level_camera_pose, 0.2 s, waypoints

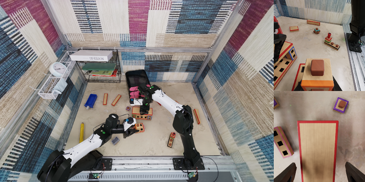R 46 799 459, -25 97 -1, 8 3 100, 85. L 4 757 290, 93 33 16, 20 -8 -98, 31. Camera 911, 1 78 63, 100 -1 0
R511700365475597499508503600085 L501689322593533516520492402031

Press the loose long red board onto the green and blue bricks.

R513694364475597499508503600085 L488686328577553536550487414000
